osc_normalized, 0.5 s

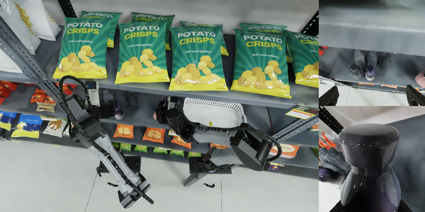R 256 20 132, 77 45 -45, 22 -85 -48, 57. L 191 271 322, 84 -2 -55, -1 -100 2, 93. Camera -182 32 928, 50 0 -86, 1 -100 0

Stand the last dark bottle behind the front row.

[0.000, 0.315, -0.136, -0.198, -0.208, 0.209, 0.24, 0.000, 0.000, 0.000, 0.000, 0.000, 0.000, -1.00]
